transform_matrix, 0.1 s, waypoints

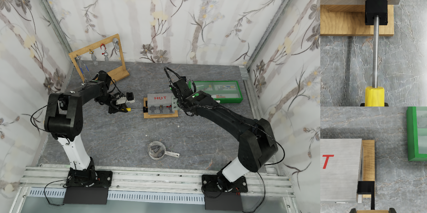R 344 -101 155, 58 5 -81, 9 -100 0, 30. L 346 181 61, 5 -57 -82, -100 -9 0, 16. Camera -149 -6 903, 53 0 -85, 3 -100 1
right matrix: 0.809 0.089 0.581 0.344 0.074 -0.996 0.049 -0.101 0.583 0.004 -0.813 0.155; gripper: 0.030
left matrix: 0.072 -0.996 0.051 0.346 -0.817 -0.088 -0.570 0.181 0.573 -0.001 -0.820 0.061; gripper: 0.016

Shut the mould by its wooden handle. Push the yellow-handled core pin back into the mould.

right matrix: 0.831 0.089 0.549 0.329 0.073 -0.996 0.051 -0.100 0.551 -0.002 -0.834 0.138; gripper: 0.000
left matrix: 0.067 -0.997 0.046 0.346 -0.815 -0.081 -0.573 0.179 0.575 0.001 -0.818 0.062; gripper: 0.000
